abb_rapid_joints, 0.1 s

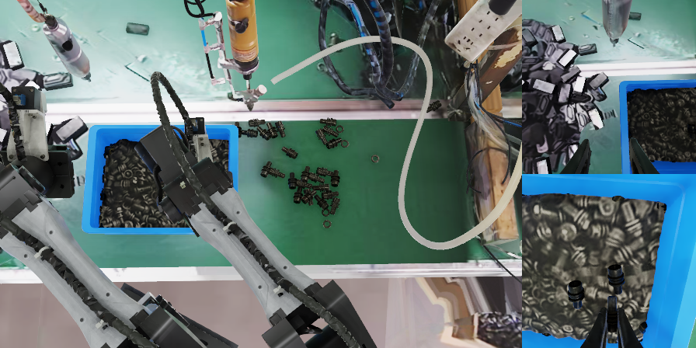R joints 65 124 101 -54 8 32, 217 235 65, 21 15 -97, 54 -84 -1, 11. L joints 73 69 60 -54 24 39, 146 429 184, 51 27 -82, 47 -88 0, 38. Camera 31 32 1070, 25 13 -96, 47 -88 0
T_ROB_R: MoveAbsJ [65.1,123.9,100.9,-54.2,7.6,31.8], vmax, fine, tool0;
T_ROB_R: g_MoveTo 11.3;
T_ROB_L: MoveAbsJ [73.5,69.0,60.1,-54.5,24.3,39.4], vmax, fine, tool0;
T_ROB_L: g_MoveTo 38.1;

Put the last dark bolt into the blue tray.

T_ROB_R: MoveAbsJ [65.7,124.6,100.8,-54.7,8.5,32.8], vmax, fine, tool0;
T_ROB_R: g_MoveTo 0.0;
T_ROB_L: g_MoveTo 38.5;
